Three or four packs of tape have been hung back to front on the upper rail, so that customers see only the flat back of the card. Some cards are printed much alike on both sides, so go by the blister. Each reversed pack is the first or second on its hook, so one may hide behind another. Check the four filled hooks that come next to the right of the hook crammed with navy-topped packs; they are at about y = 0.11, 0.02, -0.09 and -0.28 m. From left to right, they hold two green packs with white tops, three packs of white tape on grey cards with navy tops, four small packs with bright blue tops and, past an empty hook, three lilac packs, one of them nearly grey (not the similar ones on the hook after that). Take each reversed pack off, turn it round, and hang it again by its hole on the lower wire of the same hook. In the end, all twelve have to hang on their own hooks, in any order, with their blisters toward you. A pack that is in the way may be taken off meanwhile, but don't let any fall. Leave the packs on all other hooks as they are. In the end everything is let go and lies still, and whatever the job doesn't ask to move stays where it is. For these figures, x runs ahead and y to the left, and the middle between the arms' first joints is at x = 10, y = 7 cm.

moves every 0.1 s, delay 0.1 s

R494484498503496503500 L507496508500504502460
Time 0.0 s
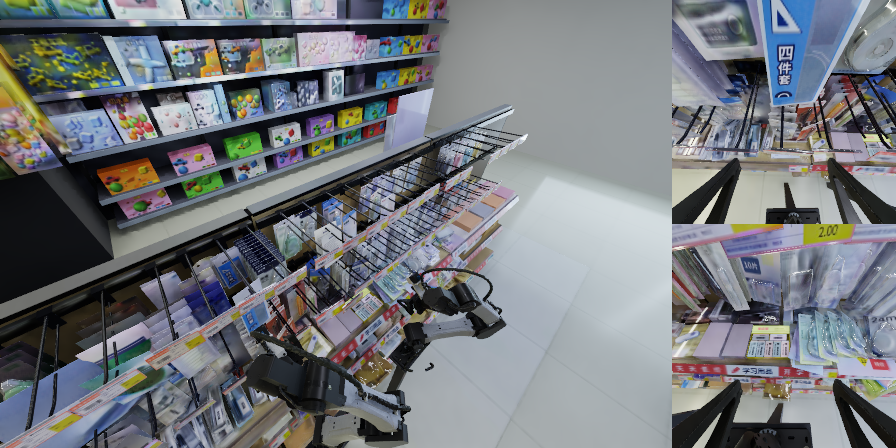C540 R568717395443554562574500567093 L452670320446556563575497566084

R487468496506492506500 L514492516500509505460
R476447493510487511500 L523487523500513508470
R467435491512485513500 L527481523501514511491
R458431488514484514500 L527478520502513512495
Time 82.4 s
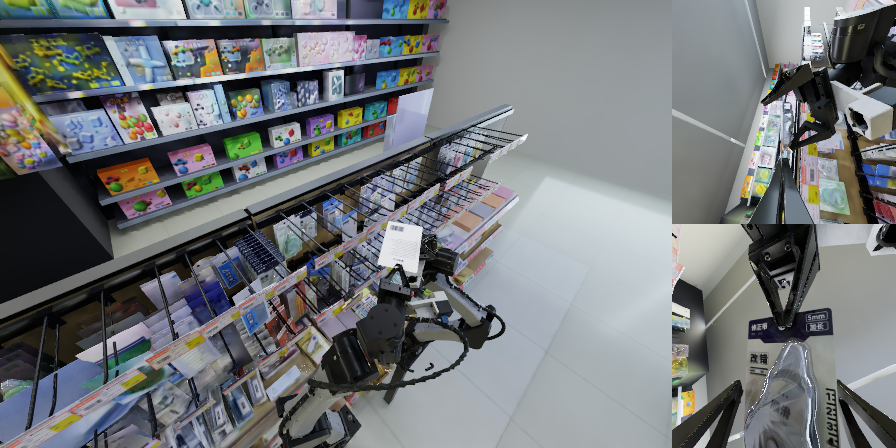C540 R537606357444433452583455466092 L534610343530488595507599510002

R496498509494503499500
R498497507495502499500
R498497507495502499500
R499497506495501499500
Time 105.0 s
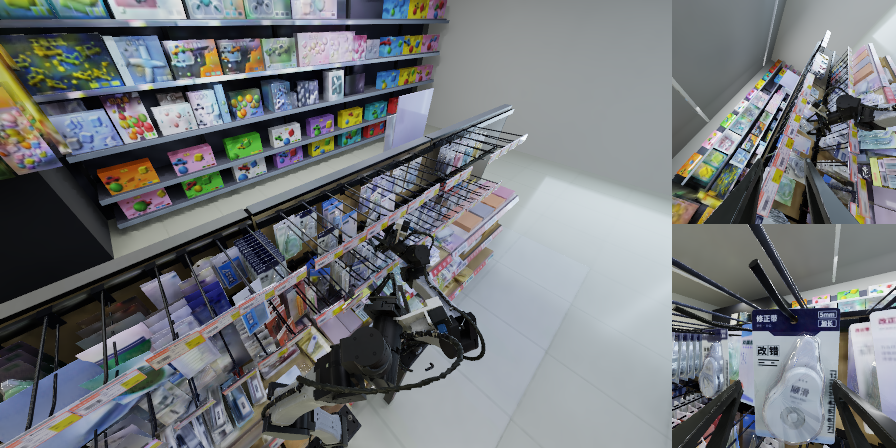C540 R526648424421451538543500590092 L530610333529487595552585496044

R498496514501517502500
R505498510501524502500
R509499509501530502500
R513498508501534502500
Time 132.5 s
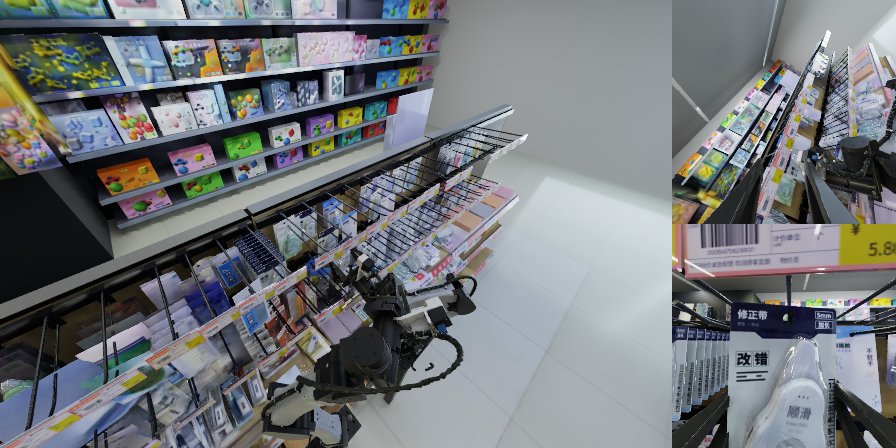C540 R499647388440450562573498569088 L530610333529487595552585496045

R492503511
R492501512500500501490
R491500511
R490498511
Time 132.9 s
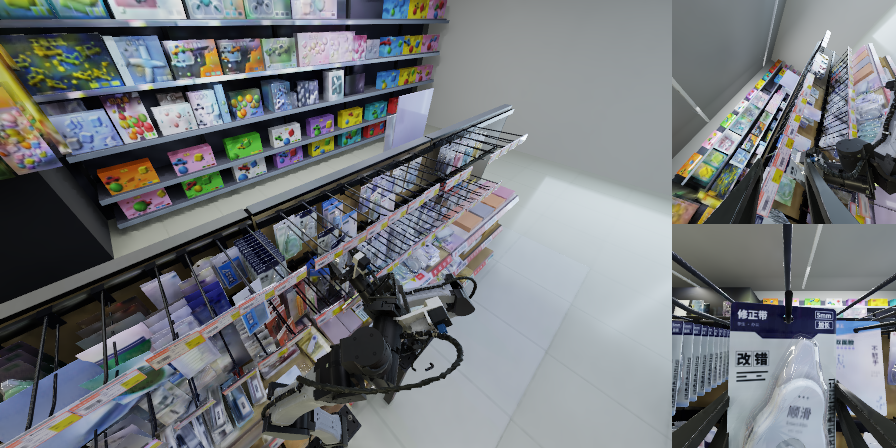C540 R496649392440451564574497567088 L530610333529487595552585496045

R491497510
R491497511
R492498508
R494498506
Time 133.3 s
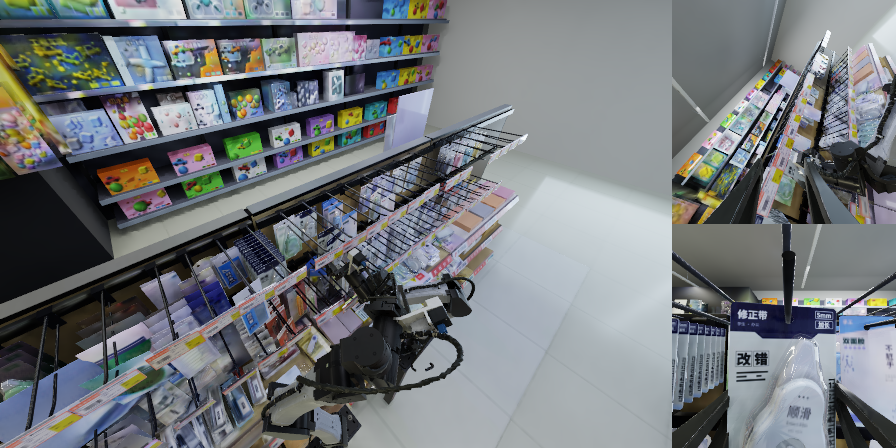C540 R493649397441451564574497567088 L530610333529487595552585496045

R497498502500498501514
R499498500500498501506
R500498500500499501506
hold
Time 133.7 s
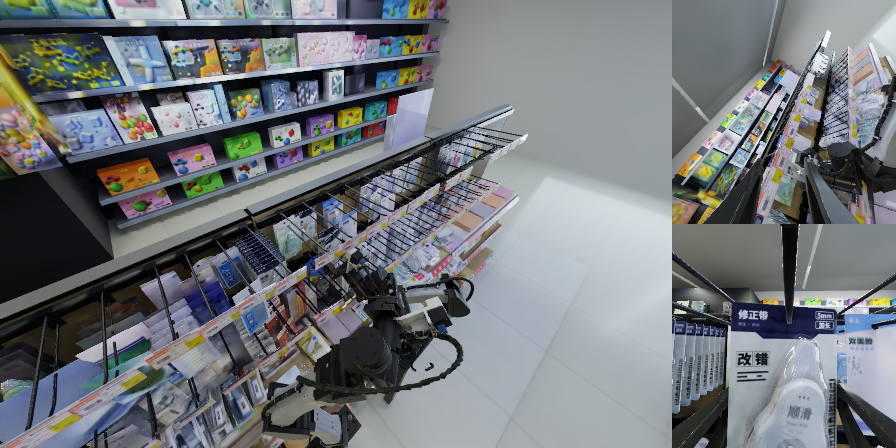C540 R492649397440450563573497568092 L530610333529487595552585496045

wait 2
R505502496
R509507492
R517510483
R525513477
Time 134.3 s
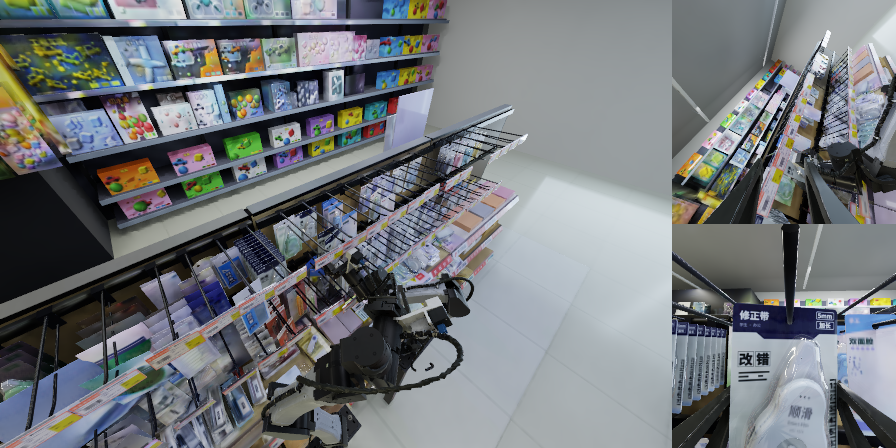C540 R492650395439451562572497569092 L530610333529487595552585496045

R538509468
R545509464500503500500
R545511485497505496496
R542514510494507491500
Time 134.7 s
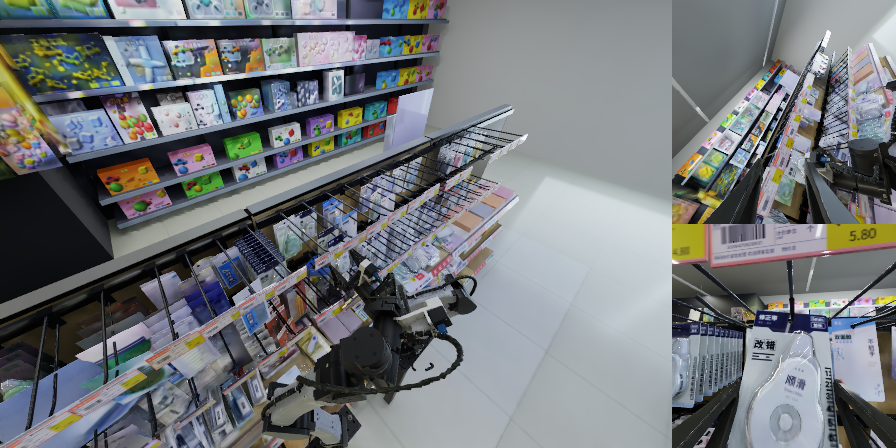C540 R503650382437448558568500573092 L530610333529487595552585496045

R543518533488508486500
R542524539484506482500
R533533535481504477500
R523538530479502474500
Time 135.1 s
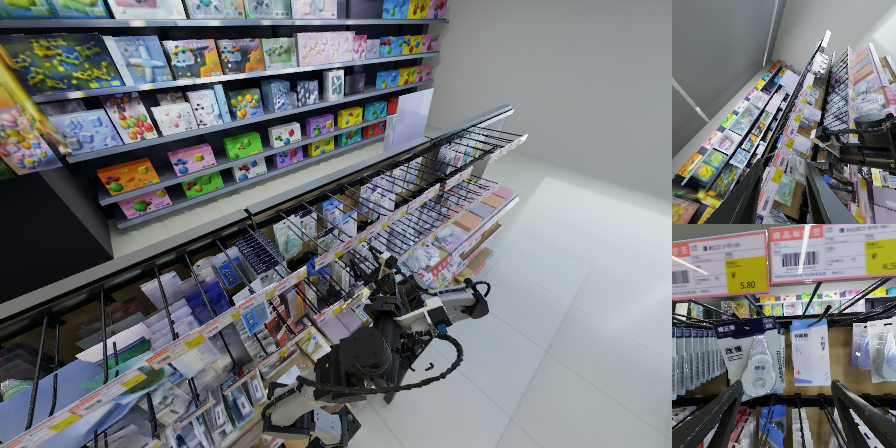C540 R522649394440459569574505567090 L530610333529487595552585496045

R511540522479500474500
R500548517480499473500
R485544518486497479500
R475535523491497485500
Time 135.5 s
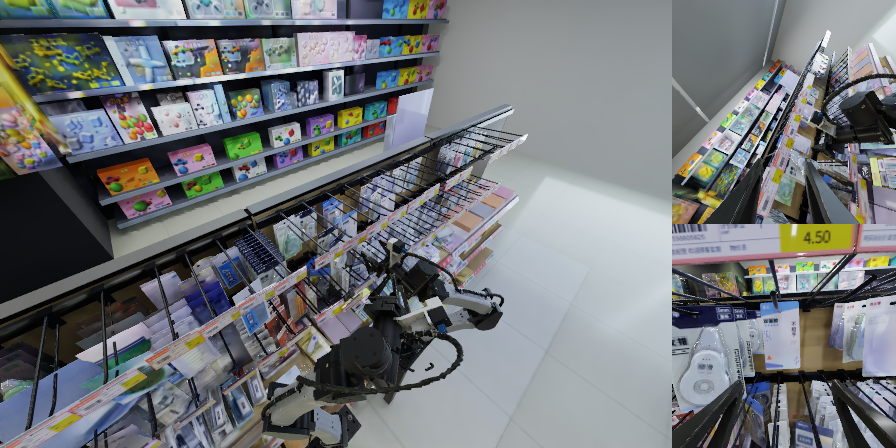C540 R527654401437483576576503565090 L530610333529487595552585496045

R471526521495497491500
R472516513497494495500
R484504503498494500500
R494497498500495503500
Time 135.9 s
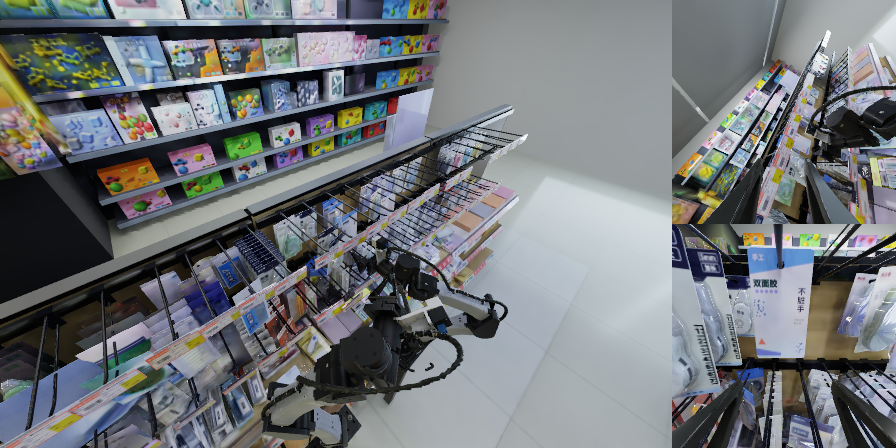C540 R518662409435494576576497565090 L530610333529487595552585496045

R500494497500498504500
R502493498501499503500
R504493499501500503500
R504493498501500503500
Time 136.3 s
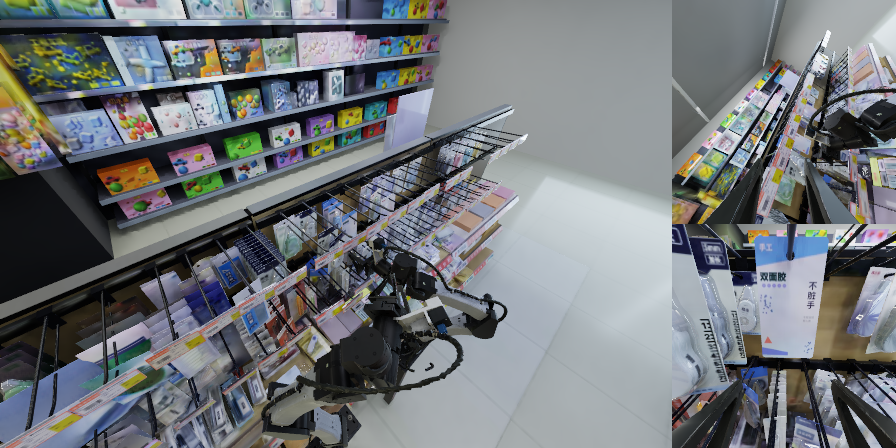C540 R517662408433494574574498567090 L530610333529487595552585496045

R505493499501500503500
R504493499501501503500
R505493499501501503500
R505493499501501503500
R505493499501501503500
R505493499501501503500
R505493499501501503500
R501493506500497503500
R497493512499494503500
R494493516499491503500
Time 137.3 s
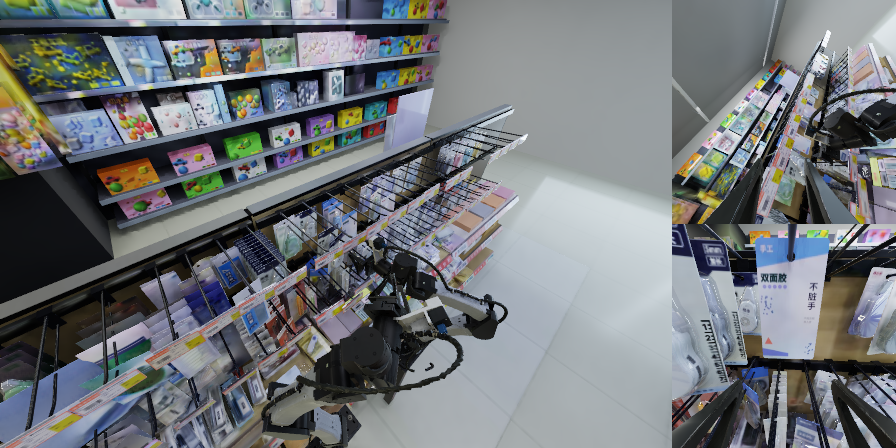C540 R518661411433494574574499567090 L530610333529487595552585496045

R486495513498486503500
R479498509499487502500
R477497507500489502500
R477494505501492503500
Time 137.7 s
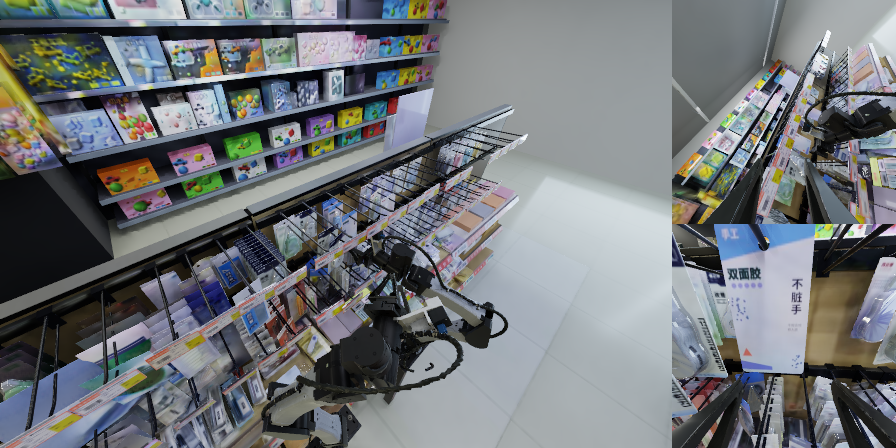C540 R512664418427498568568500573090 L530610333529487595552585496045

R480490507502495504500
R486488508503498505500
R491483505504499506500
R497482502504500507500
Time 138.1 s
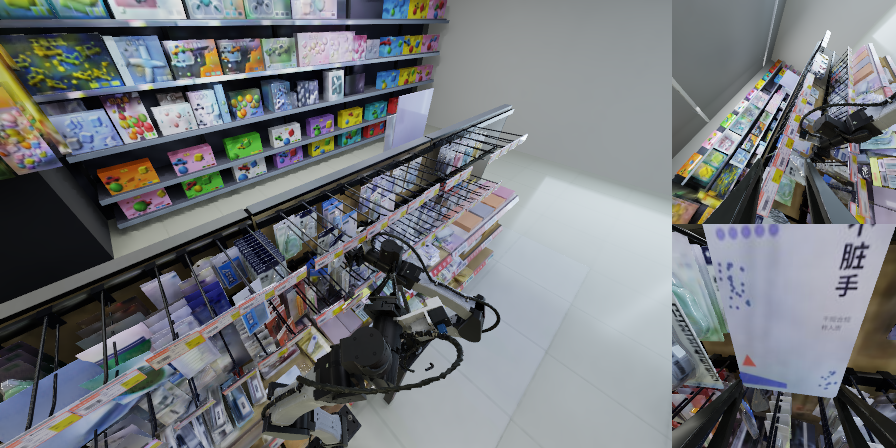C540 R506666420424501565565500576090 L530610333529487595552585496045

R500483500504501506500
R502485499503501506500
R503487499503501505500
R503488499503501504500
